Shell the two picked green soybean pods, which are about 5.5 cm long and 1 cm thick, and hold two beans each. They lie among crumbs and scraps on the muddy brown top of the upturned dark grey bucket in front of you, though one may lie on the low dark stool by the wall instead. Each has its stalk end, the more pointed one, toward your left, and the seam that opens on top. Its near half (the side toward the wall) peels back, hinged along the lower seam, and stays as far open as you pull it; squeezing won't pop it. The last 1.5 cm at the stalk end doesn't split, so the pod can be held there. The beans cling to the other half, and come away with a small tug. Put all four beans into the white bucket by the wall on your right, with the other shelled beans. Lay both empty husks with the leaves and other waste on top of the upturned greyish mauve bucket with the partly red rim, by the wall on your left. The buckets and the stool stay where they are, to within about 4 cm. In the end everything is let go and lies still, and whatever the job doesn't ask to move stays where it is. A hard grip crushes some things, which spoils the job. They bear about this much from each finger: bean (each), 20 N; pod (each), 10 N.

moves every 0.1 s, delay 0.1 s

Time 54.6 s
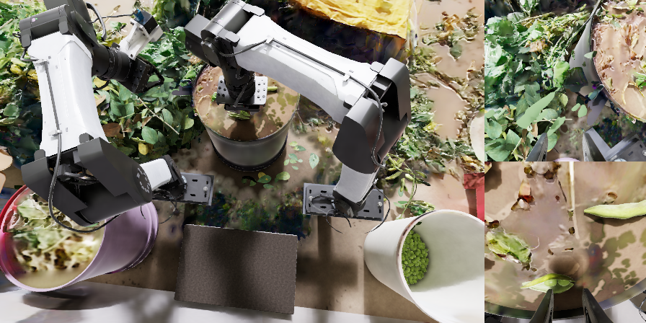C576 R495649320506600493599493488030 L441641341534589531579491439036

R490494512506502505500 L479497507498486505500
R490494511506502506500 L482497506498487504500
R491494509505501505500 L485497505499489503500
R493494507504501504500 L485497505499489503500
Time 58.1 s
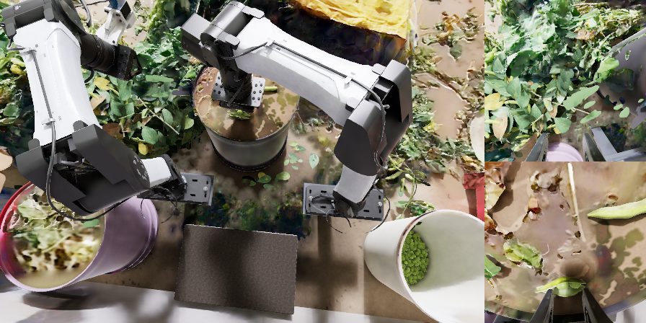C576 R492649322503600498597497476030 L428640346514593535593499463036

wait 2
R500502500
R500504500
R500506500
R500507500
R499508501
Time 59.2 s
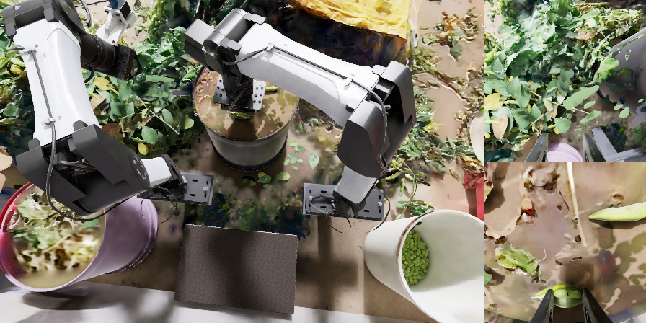C576 R492652322502600499597498475030 L428640346514593535593499463036

R500511504
R500510504
R500510503
R500510503
R500509503
R500507503
R499505501
R499503501
R499503501
R499504502
R499504502499500499495
R500503502499500499495
R500504502
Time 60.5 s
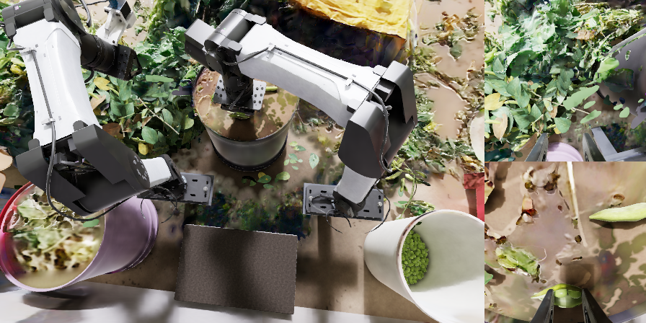C576 R492652322501600499597499475028 L428640346514593535593499463036

R500504501
R500504501
R500504501
R500503501
R499503500
R499503500
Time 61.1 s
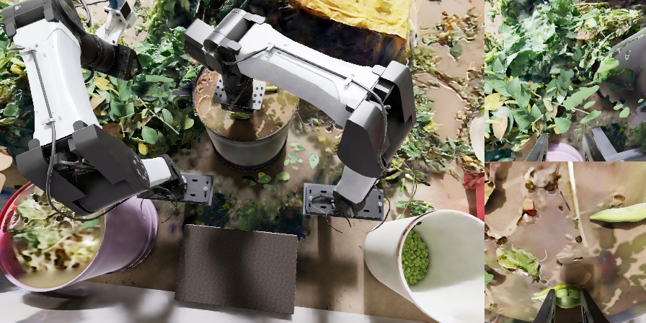C576 R492652322502600499597498476026 L428640346514593535593499463036

R500503500
R500503500
R500503500
R499503500
R499503500
R499503500499500500495
R500503501499500500495
R500503500499500500495
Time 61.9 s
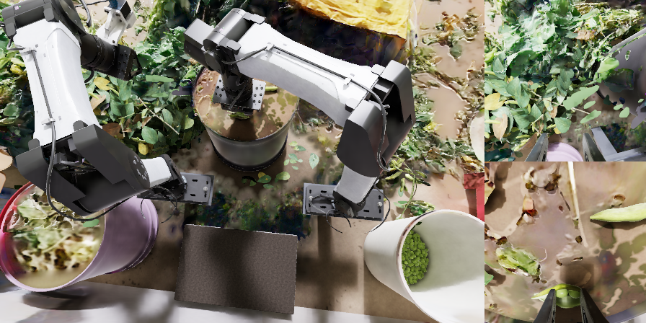C576 R492652322502600499597498476026 L428640346514593535593499463036

R499503500499500500506
R499503500
R499503500499482500500
R499503500499465500500
R499503500499450500500
R499503500499443500500
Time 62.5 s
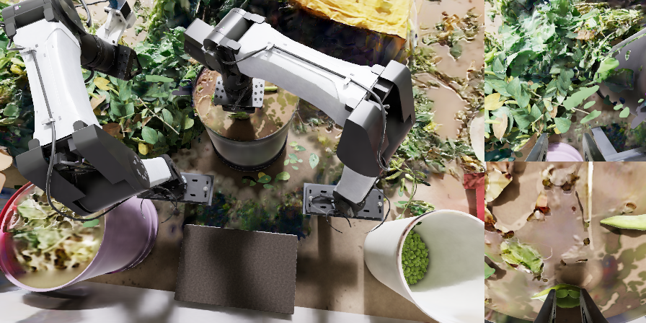C576 R492652322502600499600498493025 L428640346514593535593499463036

R499503499499439500500
R500503498499437499500
R500503497499436499500
R501503497498435499500
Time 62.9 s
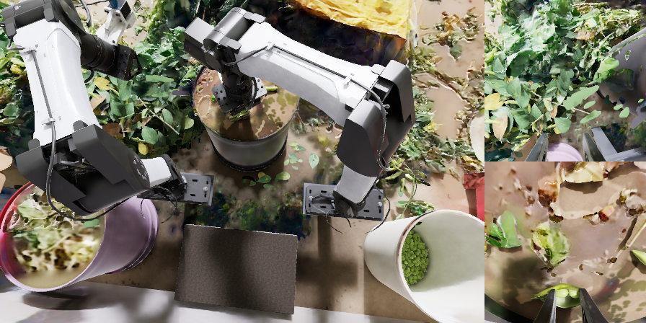C576 R492652323502600500588498547025 L428640346514593535593499463036

R501503497498435499500
R502503496498435499500
R502503495502453496500
R503504494507470494500
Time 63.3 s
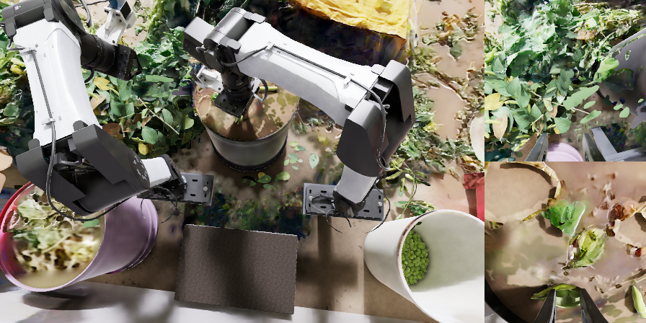C576 R491652323501600502546498589025 L428640346514593535593499463036

R504504495511485493500
R505504495514492493500
R506504495514496493500
R506504495515499493500
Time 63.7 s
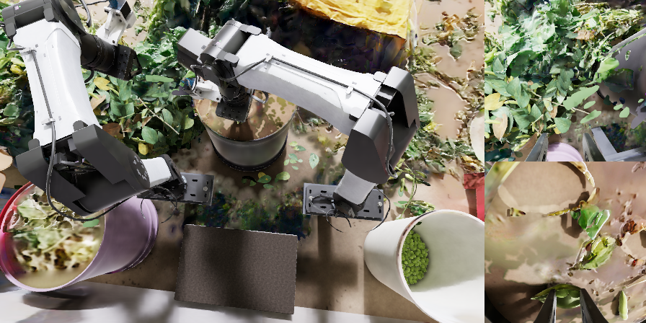C576 R491652323504599515528485595025 L428640346515593535593499463036

R507505495514500493500
R507505496514501493500
R507505496514502494500
R507505496514503494500
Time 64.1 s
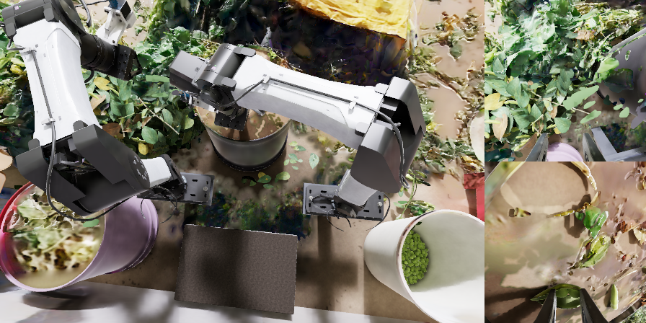C576 R490651323509594532524467591025 L428640346515593535593499463036

R507506496514503494500
R508506496514503494500
R508506496514503494500
R508506496514503495500
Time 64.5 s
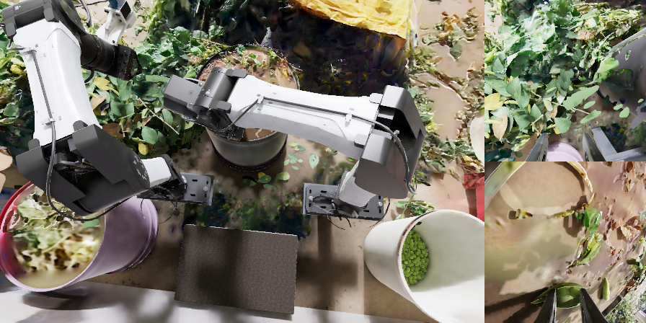C576 R490651322513587548521450584025 L428640346515593535593499463036

R508506496514504495500
R508506496514504495500
R508505496514504495500
R508506496514503495500
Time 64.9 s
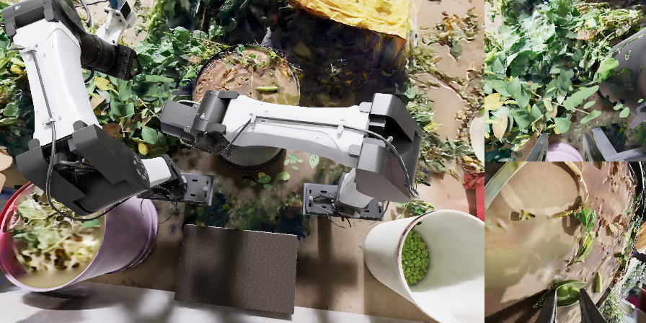C576 R490651321517577562519436574024 L428640346515593535593499463036

R508506497509503496500
R508506498504503497500
R508499497500503498500
R507491497
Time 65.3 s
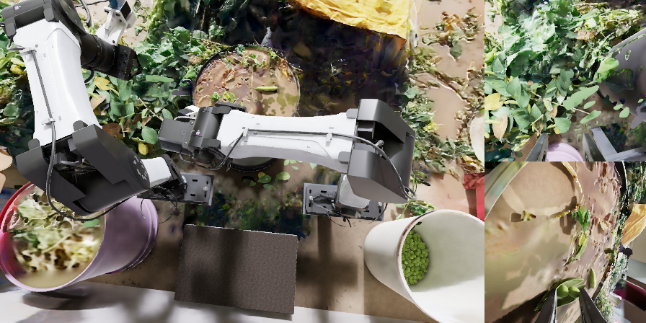C576 R490650321519569570517427566024 L428640346515593535593499463036

R507483497
R505476497
R507478497495501502500
R509482497491501504500
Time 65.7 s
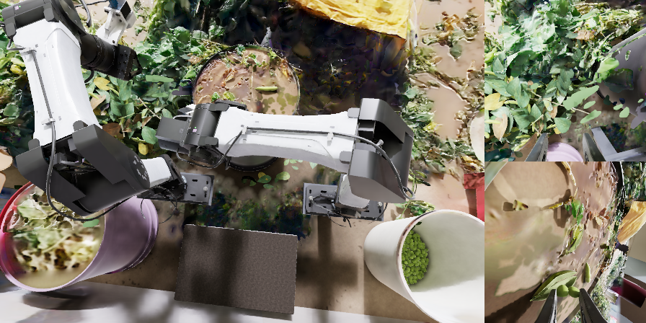C576 R491647321522569569515428567024 L428640346515593535593499463036

R514489497486501506500
R515490496482501508500
R513489495481500510500
R511491493480500510500
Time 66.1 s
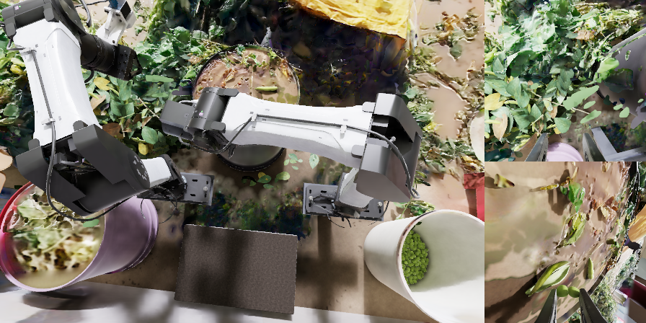C576 R495647321523578559518437576024 L428640346515593535593499463036

R510493491480499510500
R509493491480498511500
R509493490480498511500
R509493490479498511500
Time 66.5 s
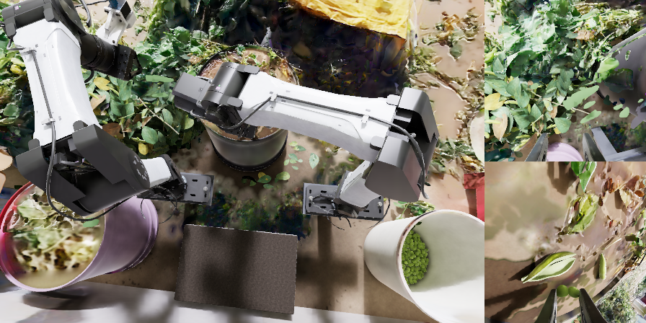C576 R499648321519589542523454586024 L428640346515593535593499463036

R507495490479498511500
R504497490479498511500
R499497490481498512500
R496498489484497511500
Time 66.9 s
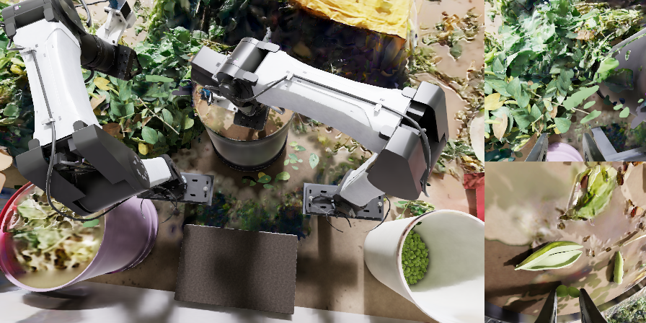C576 R503651321514596522528474593024 L428640346515593535593499463036

R494499490486497510500
R494500491487497508500
R495502493487498507500
R495502494487499507500
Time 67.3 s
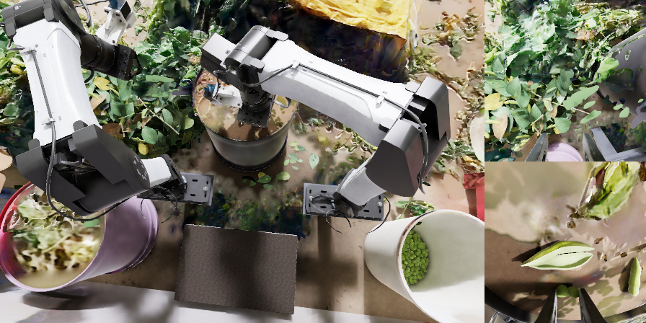C576 R503652320508599510528488595024 L428640346515593535593499463036

R495501494490499507500
R495500493493499505500
R495500493495499504500
R495500493496499504500
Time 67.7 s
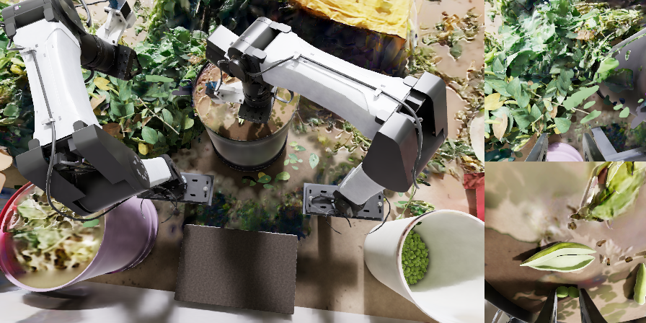C576 R503653320505600503528495596024 L428640346515593535593499463036

R495500493496499504500
R495500493496500504500
R495500494496500503500
R496500495497500503500
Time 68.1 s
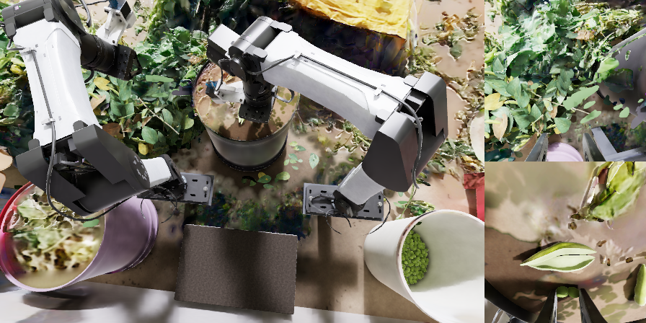C576 R503653320505600502528497596024 L428640346515593535593499463036

R496500495497500502500
R496500495497500502500
R498500497497500502500
R500500500497500502500
R500500500497500502514
R499500500498500502506
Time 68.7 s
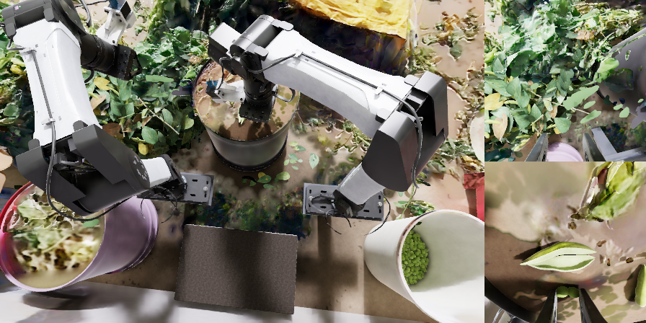C576 R503653320504600501528498596026 L428640346515593535593499463036

hold
R501496501
R502496501
R501496501
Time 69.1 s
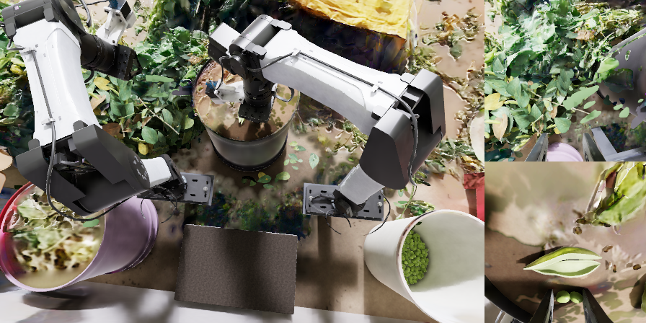C576 R502654319503600498528501596030 L428640346515593535593499463036

R501496501
R501497501
R501499501
R501500501
R501501501
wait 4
R501501501501500500490
R501501501501500499490
R501501499500500499494
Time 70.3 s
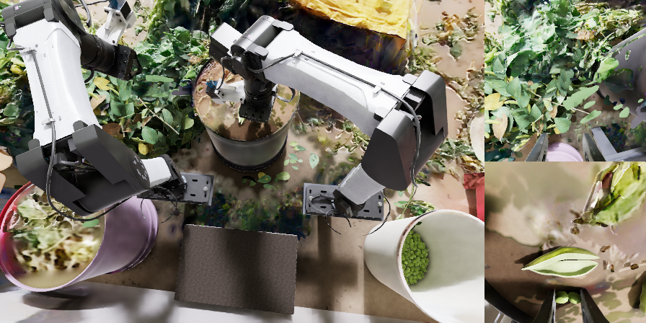C576 R502654320502600499528500596025 L428640346515593535593499463036

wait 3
R502493500500500499507
R502485500
R501477500
R500471501
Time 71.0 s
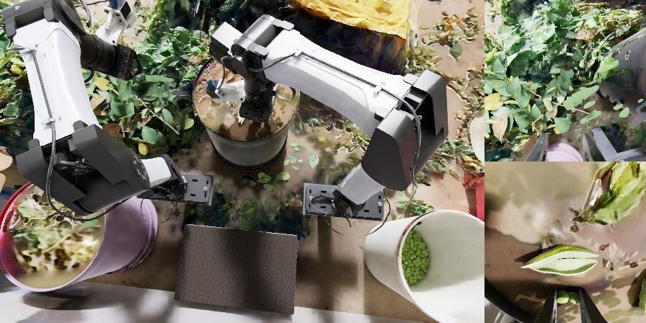C576 R503653320502600499528501596024 L428640346515593535593499463036

R500477501
R501487500
R502493500
R500494501
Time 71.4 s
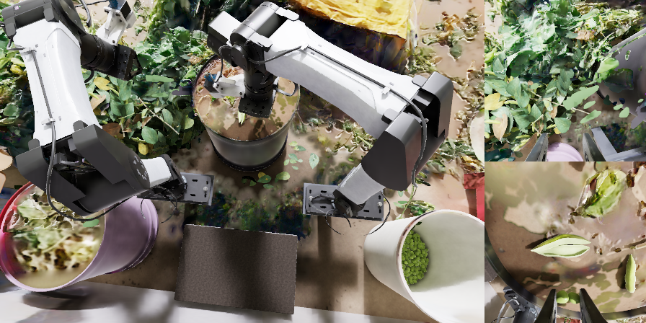C576 R503648320502600499528500596024 L428640346515593535593499463036

R499494502
R498494503
R498495503
R499498502
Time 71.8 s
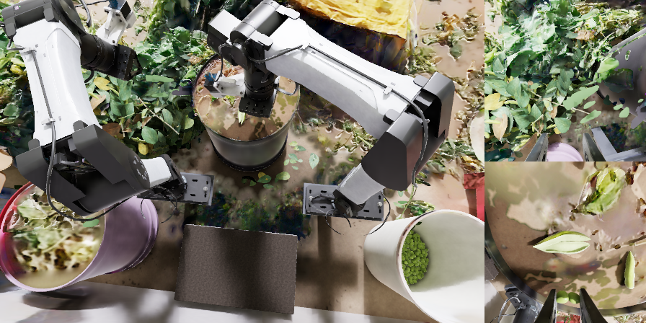C576 R502646320502600499528500596024 L428640346515593535593499463036

hold
hold
hold
hold
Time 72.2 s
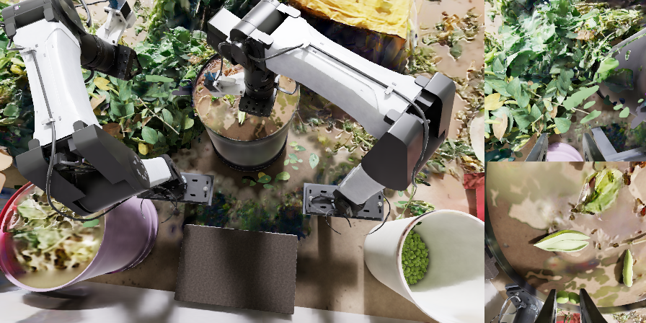C576 R503646320502600499528500596024 L428640346515593535593499463036

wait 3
R513498507501505501500
R526497514502511502500
R529496515502512502500
R534495514503514502500
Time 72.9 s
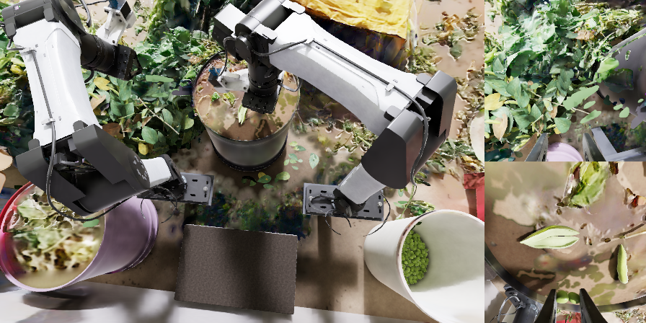C576 R506646322502600499534500594024 L428640346515593535593499463036

R535493513504514503500
R529495509503511503500
R532495509503513503500
R534495509503514503500
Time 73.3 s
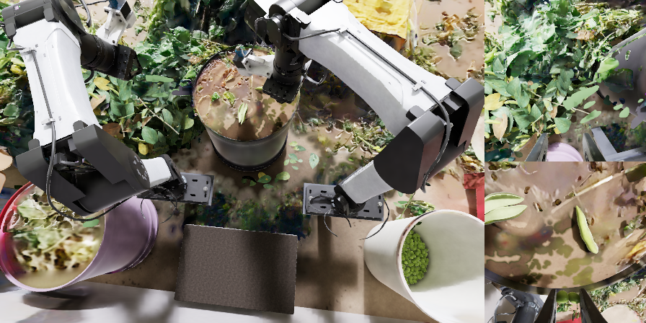C576 R517645328501600501548499588024 L428640346515593535593499463036

R528497506503511502500
R532496505504513502500
R535496504504514502500
R528497502504512502500
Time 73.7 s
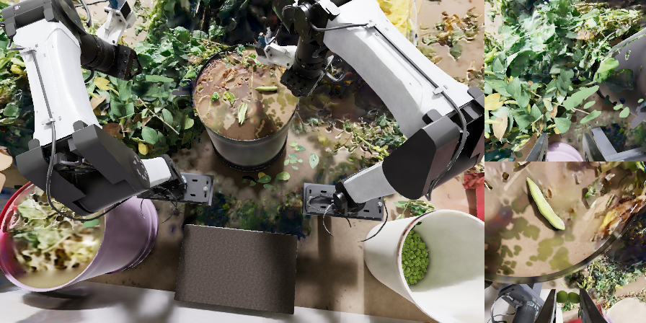C576 R527644330500600503560497580024 L428640346515593535593499463036

R532497502504514502500
R534498501505515502500
R527499500504512502500
R530498500504513502500
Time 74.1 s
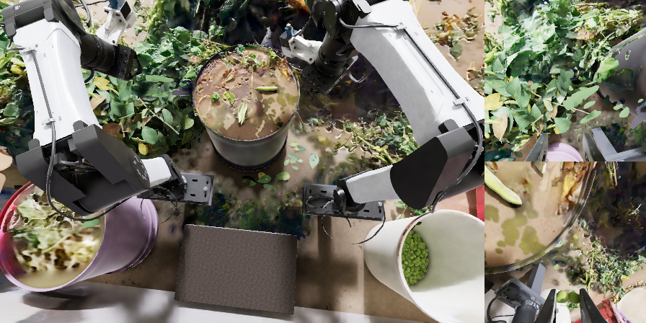C576 R538643331500600505572496570024 L428640346515593535593499463036

R531498501505514502500
R538499499505516502500
R541498498505517502500
R539498497505517502500 L512502495499499500500
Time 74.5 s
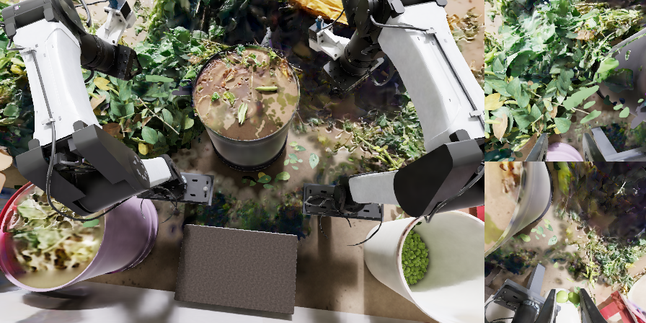C576 R550643332501600508583494556024 L428640346515593535593499463036

R538499496503517501500 L524503490497499501500
R538500495502517501500 L533506486496498501500
R538501494502517501500 L534508484495497501500
R538501491502517501500 L528511484493494502500
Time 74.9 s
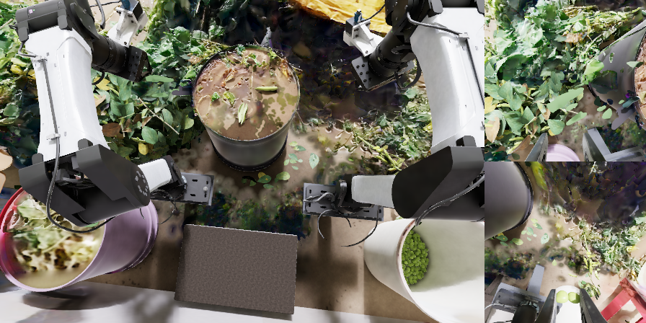C576 R564642331503599510593494537024 L436639344515592535592500460036

R537501490502517501500 L525511484493493502500
R536500489502517501500 L523511485493493502500
R535500488502517500500 L521511485493493503500
R535500485503517500500 L520510486493493503500
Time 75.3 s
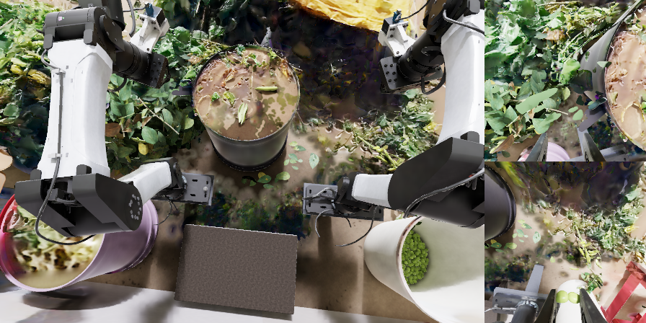C576 R577642328505600509599494516024 L447640340515594532592499461036

R534500483503517500500 L520511486494493503500
R534500481503517500500 L519511486494493503500
R532500479502517500500 L518510486494493504500
R530500477502517500500 L518509487495492504500
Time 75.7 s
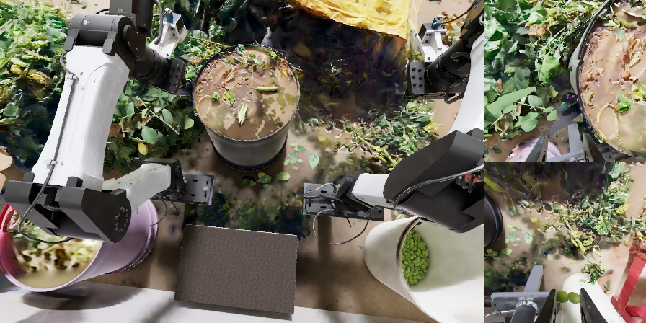C576 R590642322507599508600493494024 L456641336514595528592498461036

R529500476502517500500 L518510488495492504500
R528500475502517500500 L518510488495492504500
R527500473502517500500 L517510488495492504500
R525500472502517500500 L518511488495493505500
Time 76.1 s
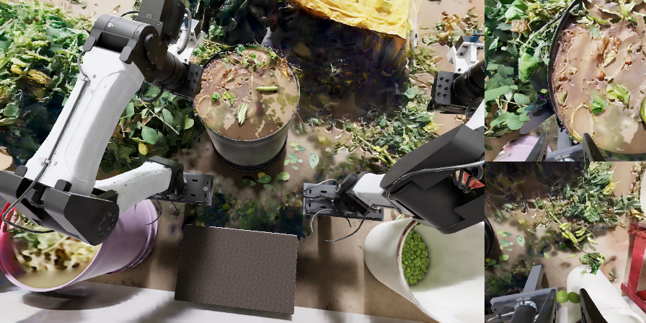C576 R601642314508599506596493473024 L464642333514596526593497463036

R524500470502517499500 L518511489495493505500
R522500469502517499500 L520512489494493506500
R520500468502517499500 L520511490495492506500
R518500466502517499500 L523509491496492505500
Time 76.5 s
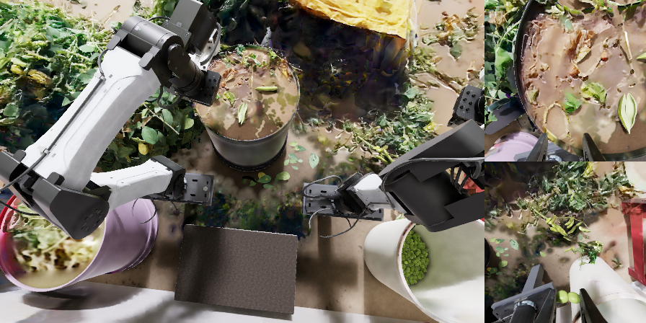C576 R609642304510599504588493453024 L473644328512597521593496464036

R516500465502517499500 L524506492497492505500
R514500464502517499500 L527504492498492505500
R512501464502517499500 L529505492498493505500
R509501464502517499500 L532506490497493505500
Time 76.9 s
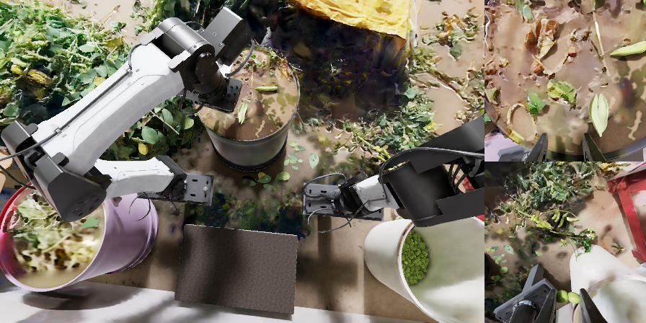C576 R616642292510599502575493435024 L483646324510598516594496465036

R507502464502517499500 L534507489497492505500
R502502477502511499500 L523505494499493505500
R500502476502511500500 L509503499501493504500
R499502473502513500500 L499502504502494503500
